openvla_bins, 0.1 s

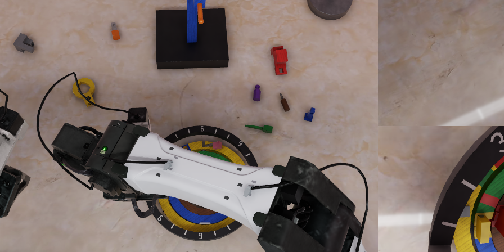R -77 100 797, 7 22 97, 100 -3 -7, 13. L -285 84 737, 18 -1 98, 91 38 -17, 31. Camera 845, 0 -39 -92

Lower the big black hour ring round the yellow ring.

128 128 129 129 128 128 1 128 128 128 128 128 128 80
